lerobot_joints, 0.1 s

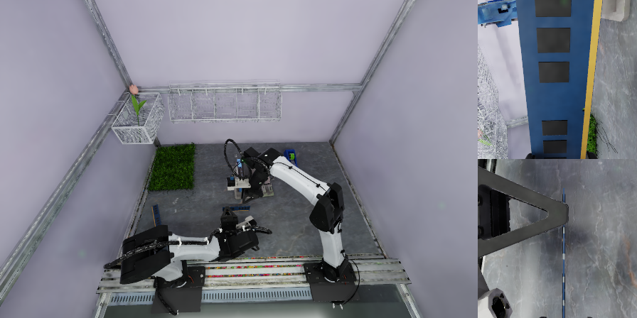R joints 41 120 115 -80 -31 -51, 257 37 168, -28 44 -85, 96 13 -25, 25. L joints -73 82 31 -8 -73 41, 224 113 122, 96 13 -25, -27 12 -96, 29. Camera -110 73 889, 63 -2 -77, -3 -100 0
{"right_j1.pos": 41.4, "right_j2.pos": 119.7, "right_j3.pos": 115.0, "right_j4.pos": -80.4, "right_j5.pos": -31.1, "right_j6.pos": -51.1, "right_grip.pos": 27, "left_j1.pos": -73.4, "left_j2.pos": 81.6, "left_j3.pos": 31.0, "left_j4.pos": -8.0, "left_j5.pos": -72.9, "left_j6.pos": 41.4, "left_grip.pos": 31}

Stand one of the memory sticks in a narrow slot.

{"right_j1.pos": 42.6, "right_j2.pos": 119.7, "right_j3.pos": 111.6, "right_j4.pos": -75.8, "right_j5.pos": -31.0, "right_j6.pos": -49.6, "right_grip.pos": 26, "left_j1.pos": -73.4, "left_j2.pos": 81.6, "left_j3.pos": 31.0, "left_j4.pos": -8.0, "left_j5.pos": -72.9, "left_j6.pos": 41.3, "left_grip.pos": 0}
